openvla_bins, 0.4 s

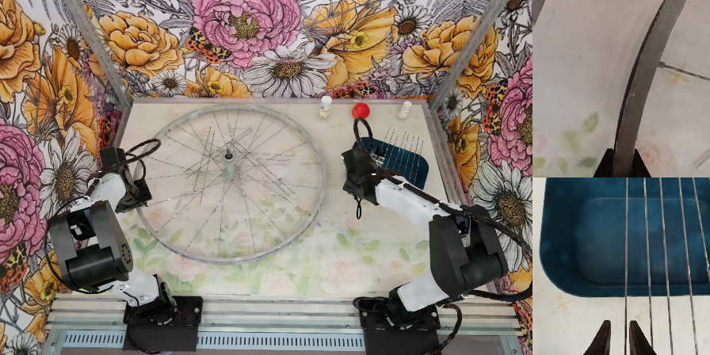R 291 23 965, 27 -1 96, 88 39 -25, 17. L -386 72 971, -14 26 95, 89 -39 24, 14. Camera 928, -1 -51 -86

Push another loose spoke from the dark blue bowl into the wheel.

128 129 129 129 128 128 16 128 128 128 128 128 128 26
